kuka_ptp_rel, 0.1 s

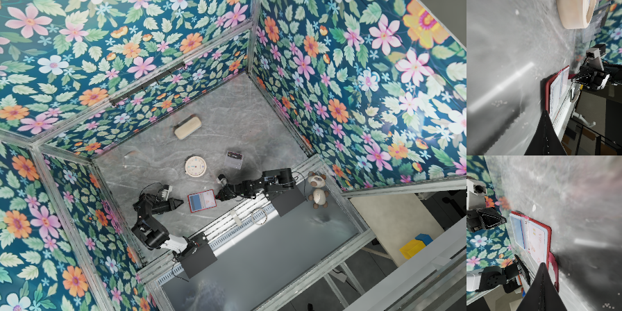R joints 64 94 24 33 -8 84, 145 35 25, 22 76 -61, -18 -58 -79, 0. L joints 10 113 58 -66 47 42, 234 222 35, -23 -77 -59, -21 -56 80, 0. Camera 51 -19 1388, 18 -12 -98, -54 -84 0

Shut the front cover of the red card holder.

R: PTP_REL {A1 0.07, A2 -0.06, A3 -0.02, A4 -0.04, A5 0.06, A6 0.04}
L: PTP_REL {A1 -0.08, A2 0.07, A3 0.11, A4 -0.11, A5 -0.17, A6 -0.03}
